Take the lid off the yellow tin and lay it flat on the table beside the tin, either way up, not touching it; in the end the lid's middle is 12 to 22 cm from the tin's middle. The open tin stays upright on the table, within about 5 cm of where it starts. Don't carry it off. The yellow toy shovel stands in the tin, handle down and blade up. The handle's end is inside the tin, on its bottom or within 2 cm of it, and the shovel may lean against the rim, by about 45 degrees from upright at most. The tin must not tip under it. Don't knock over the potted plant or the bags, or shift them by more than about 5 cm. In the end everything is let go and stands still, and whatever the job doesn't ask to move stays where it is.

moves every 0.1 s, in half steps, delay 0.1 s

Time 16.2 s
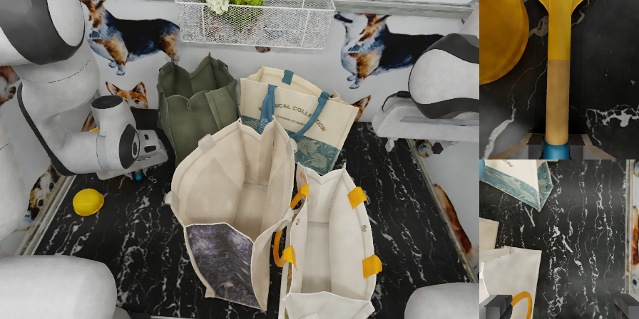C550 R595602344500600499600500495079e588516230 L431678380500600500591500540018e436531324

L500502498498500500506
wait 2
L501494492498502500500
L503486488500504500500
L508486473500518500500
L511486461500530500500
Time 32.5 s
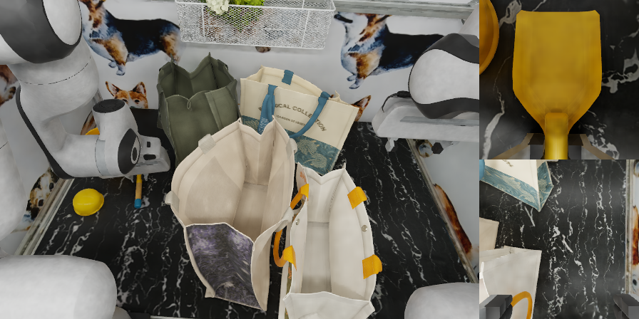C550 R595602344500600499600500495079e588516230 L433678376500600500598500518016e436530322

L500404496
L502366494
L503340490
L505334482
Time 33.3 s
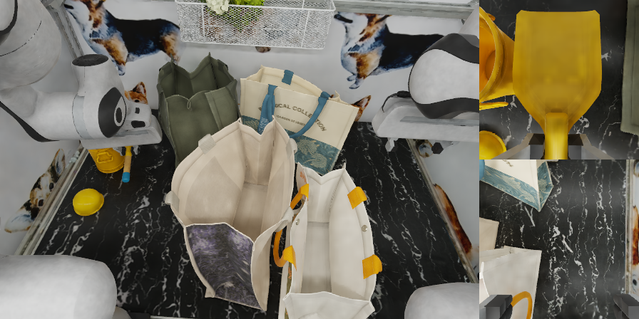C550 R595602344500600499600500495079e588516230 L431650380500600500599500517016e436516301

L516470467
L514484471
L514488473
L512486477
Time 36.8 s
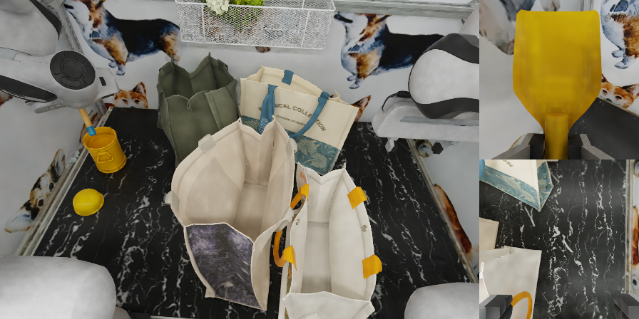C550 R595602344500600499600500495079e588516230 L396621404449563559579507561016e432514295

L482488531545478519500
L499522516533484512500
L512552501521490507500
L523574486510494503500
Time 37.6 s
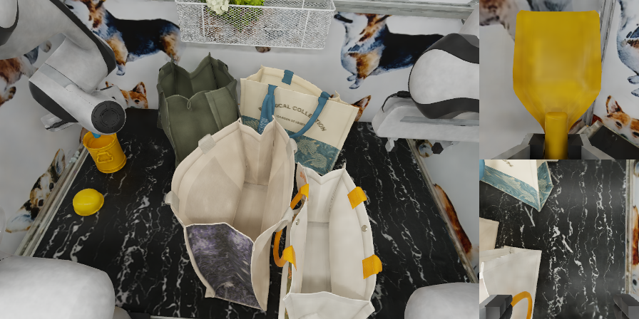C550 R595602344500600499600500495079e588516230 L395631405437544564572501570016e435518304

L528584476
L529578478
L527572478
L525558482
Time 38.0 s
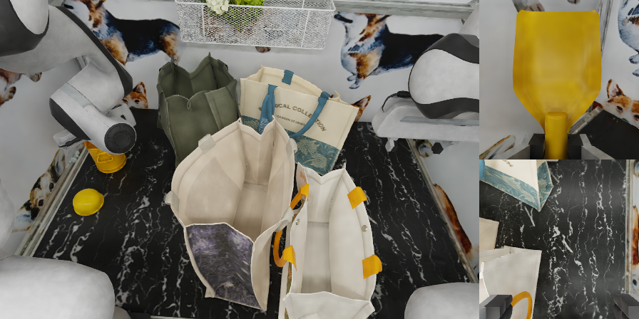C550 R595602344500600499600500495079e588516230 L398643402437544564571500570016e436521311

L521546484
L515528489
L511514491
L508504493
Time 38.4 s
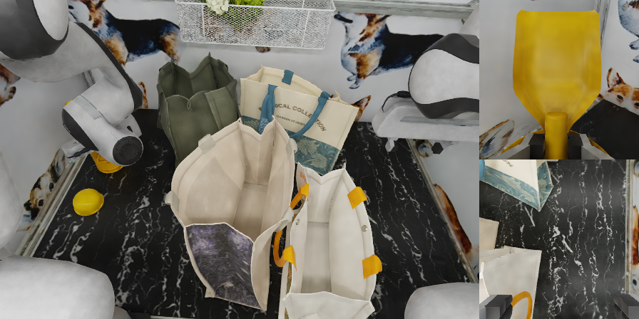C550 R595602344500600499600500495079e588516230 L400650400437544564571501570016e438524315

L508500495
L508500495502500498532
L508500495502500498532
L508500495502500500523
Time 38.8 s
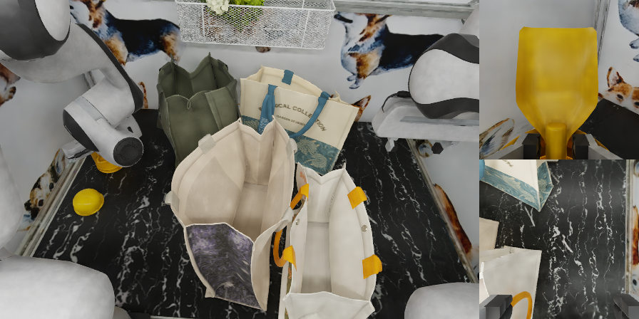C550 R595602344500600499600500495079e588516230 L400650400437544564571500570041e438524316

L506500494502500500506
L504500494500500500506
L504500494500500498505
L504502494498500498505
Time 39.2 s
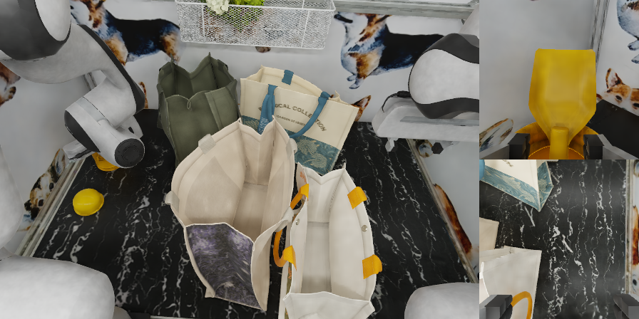C550 R595602344500600499600500495079e588516230 L401650400437543565571500570042e438524316

L504502494498500498505
L504502494498500498505
L504502494498500498505
L502502494498500498505
L502502496498500498505
L500502496498500498505
L500502498500500498505
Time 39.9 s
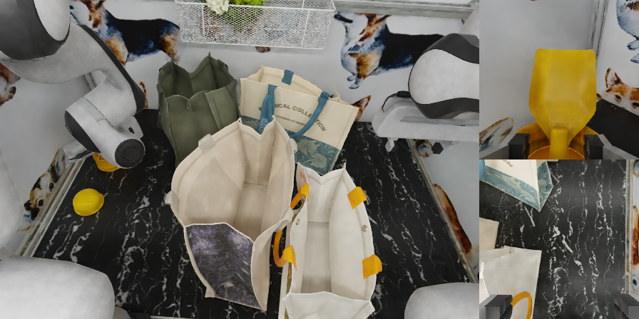C550 R595602344500600499600500495079e588516230 L401650400437543565572500570043e438524315

L498502498500500500505
L502492496
L504482494
L509460487498500498500
L515440483
L524418474496500496500
L530400468492498495500
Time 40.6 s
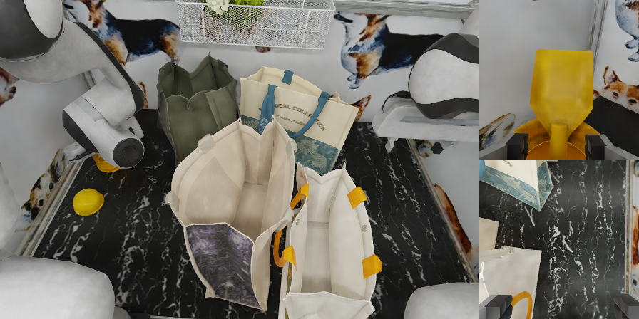C550 R595602344500600499600500495079e588516230 L404648397440547565572499569045e437521310

L526406470492498495500
L520418476494496496500
L509442485
L497466492498494502500
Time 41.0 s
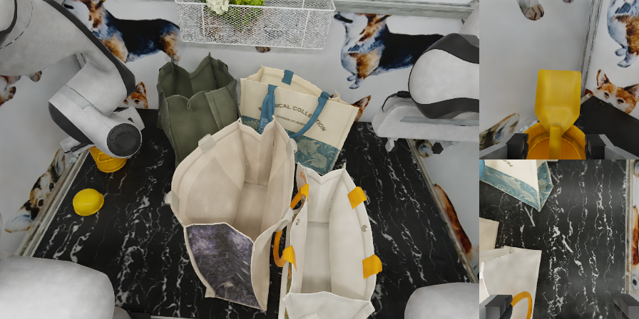C550 R595602344500600499600500495079e588516230 L408637393442551564573498568045e436516300

L494482498498494504500
L490488505496494504500
L490488507498494504500
L491486511498496504500
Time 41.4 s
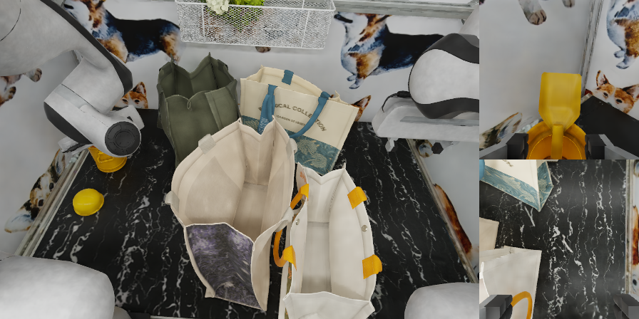C550 R595602344500600499600500495079e588516230 L409637391442552563573498569045e436515297

L491486511
L493486511
L493488509
L496492504
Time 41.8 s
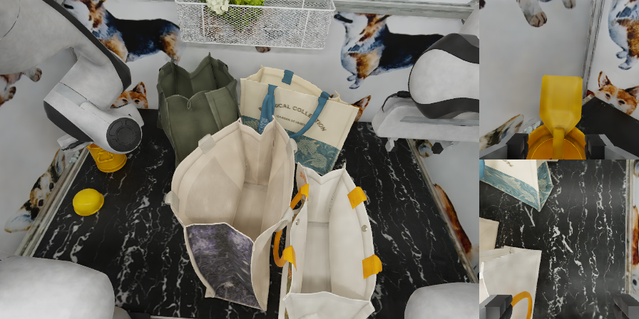C550 R595602344500600499600500495079e588516230 L408635392441551562572499570045e436515297

L498496500
hold
hold
hold
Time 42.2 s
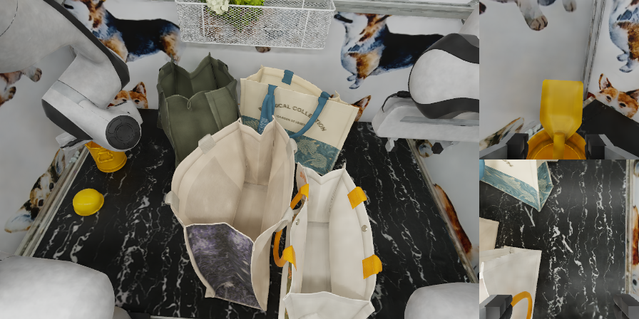C550 R595602344500600499600500495078e588516230 L407635393440551562572499570045e436515296

hold
hold
hold
hold
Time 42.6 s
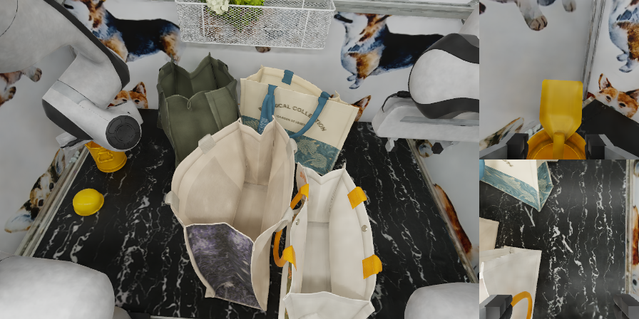C550 R595602344500600499600500495078e588516230 L408635393440551562572499570045e436515296

hold
hold
hold
hold
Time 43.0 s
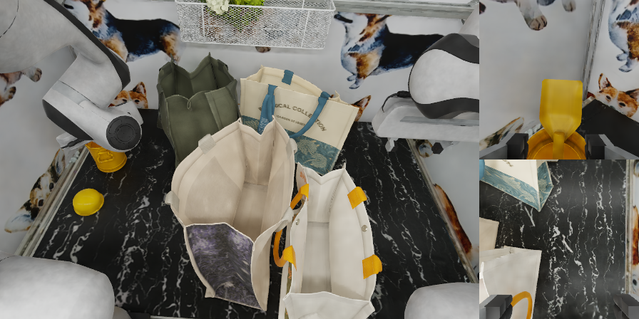C550 R595602344500600499600500495078e588516230 L408635393440551562572500570045e436515296

hold
hold
hold
hold
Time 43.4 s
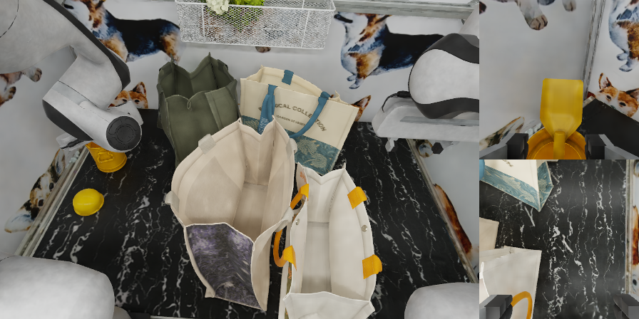C550 R595602344500600499600500495078e588516230 L408635392440551562572500570045e436515296

done
